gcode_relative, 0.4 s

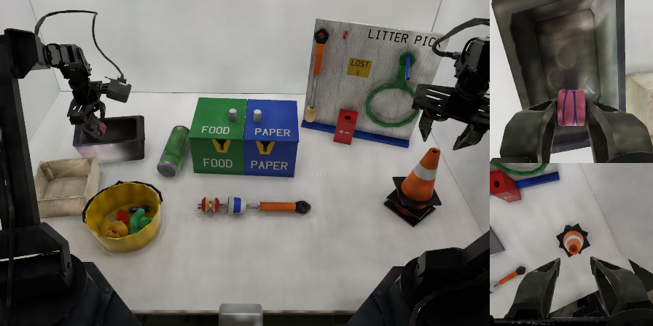R 296 -380 219, 22 -11 -97, -48 -88 -1, 47. L 502 386 75, 0 -1 -100, -100 1 0, 26. Camera -257 -6 697, 72 1 -70, 1 -100 0

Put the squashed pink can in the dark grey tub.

T1 G91 G1 X0.0 Y0.0 Z0.0 A0.0 B0.0 C0.0 S47.6
T2 G91 G1 X0.4 Y0.3 Z-10.5 A0.0 B0.0 C0.0 S20.7
